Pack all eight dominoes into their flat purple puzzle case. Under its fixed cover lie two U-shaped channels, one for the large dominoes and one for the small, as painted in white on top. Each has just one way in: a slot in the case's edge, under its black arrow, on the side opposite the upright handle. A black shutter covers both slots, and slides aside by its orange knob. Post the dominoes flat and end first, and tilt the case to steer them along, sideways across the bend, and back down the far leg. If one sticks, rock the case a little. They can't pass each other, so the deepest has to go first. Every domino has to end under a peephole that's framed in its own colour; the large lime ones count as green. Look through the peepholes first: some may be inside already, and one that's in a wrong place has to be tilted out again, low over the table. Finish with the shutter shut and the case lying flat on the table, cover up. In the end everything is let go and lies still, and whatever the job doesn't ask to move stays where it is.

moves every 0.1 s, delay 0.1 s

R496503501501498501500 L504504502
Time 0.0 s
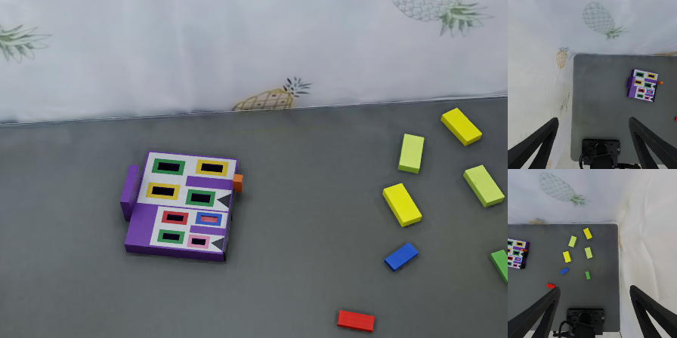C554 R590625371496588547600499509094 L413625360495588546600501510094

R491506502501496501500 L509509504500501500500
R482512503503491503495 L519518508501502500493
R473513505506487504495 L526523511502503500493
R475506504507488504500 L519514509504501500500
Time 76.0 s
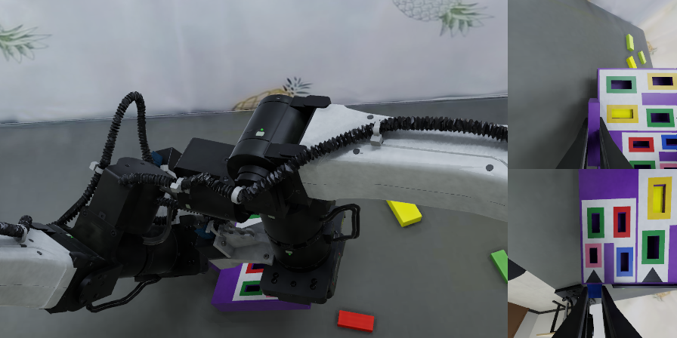C554 R518672333521598499526496597018 L492689357561567543579442477012

R501501501500500499511
R502500501
R501500501
R501500501
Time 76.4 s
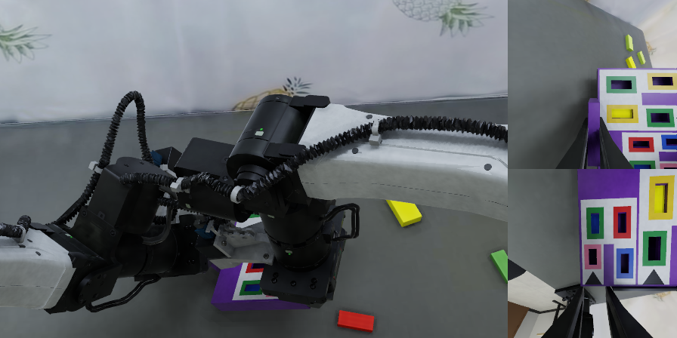C554 R518673333521598498526496597029 L492689357561566543578442477012

R506496500
R511491499
R523483499501500500500
R533475498502501501500
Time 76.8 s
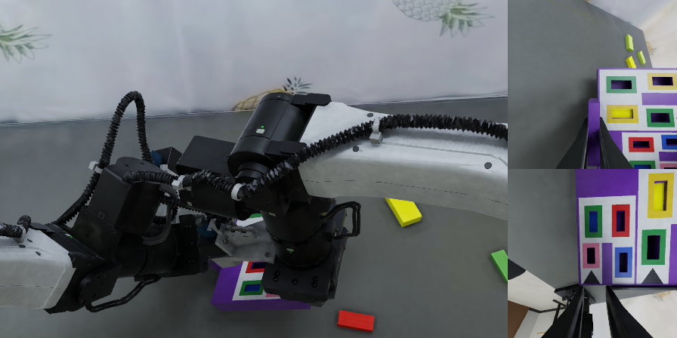C554 R520672333522598498526496596029 L492689357561566543578442477012

R530476497502501502500
R534481505505505505500
R537491514508508507500
R534497515508508507500
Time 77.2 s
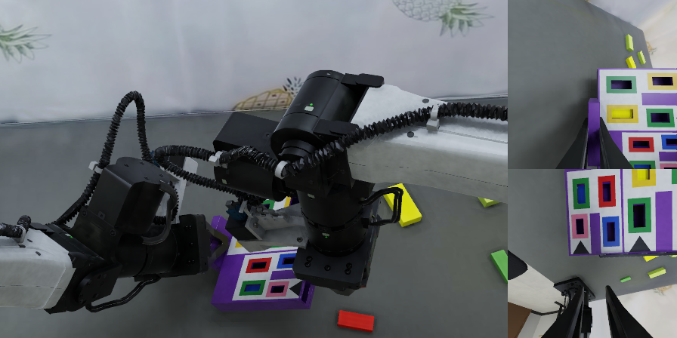C554 R530667334519598497532497595029 L492689357561566543578442477012

R527499523512509512505
R521502530516510515505
R515504528515508512500
R515503532517509513500 L499500502499500501490
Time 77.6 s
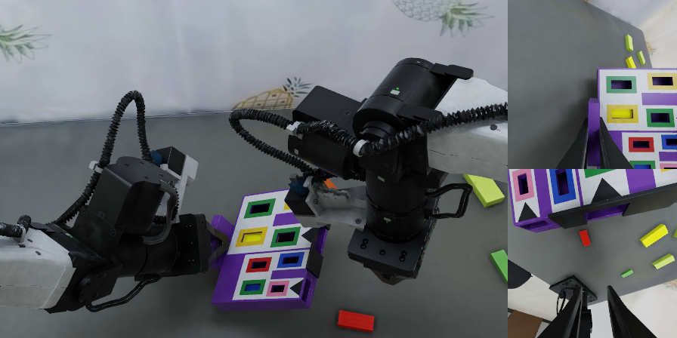C554 R542668340510600501546495589034 L492689357561566543578442477012

R515504536518510514500 L497499504497501503490
R514503531516508512500 L497499503497501503490
R515501534518509513505 L492500505495502506490
R515502538520509515505 L488502505492503509490
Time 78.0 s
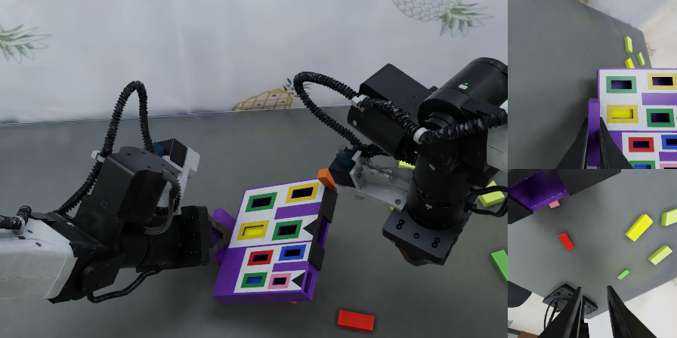C554 R549671347502600509557492582037 L491686360560569541580444478012

R512502532517508512500 L488504503492503509490
R513500535518508513500 L485505504489505512490
R512500538520509515500 L481510503485507515490
R510500533517507513500 L482514500485506514490
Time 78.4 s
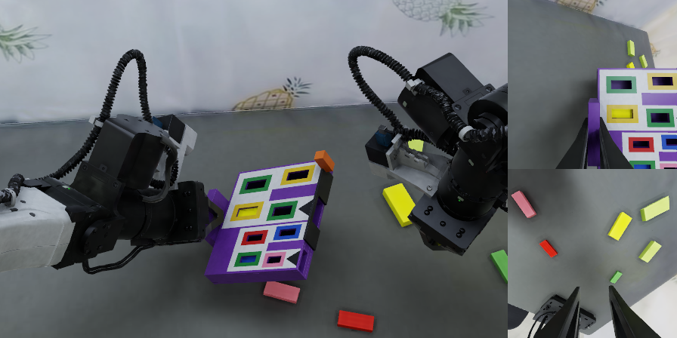C554 R559674354496598518569490572038 L489681367555575537583449479012

R512498535519508514505 L479515499483507516490
R511497540520508515505 L477518494480508519490
R509497535518507514500 L480518492481507516490
R511495538520508514500 L477516493480507517490
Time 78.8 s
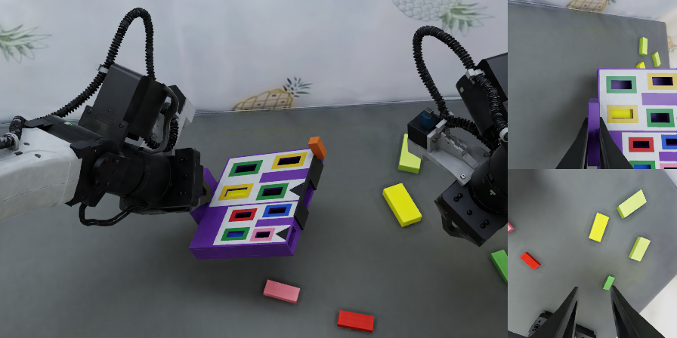C554 R566677360489596526578492562042 L485679372547584528588457480012

R513494542522508515500 L474516492478508519490
R510493536521507512500 L477518490479507517490
R513492540522508512505 L473517491479506518490
R514491543524508513505 L469517488477507521490
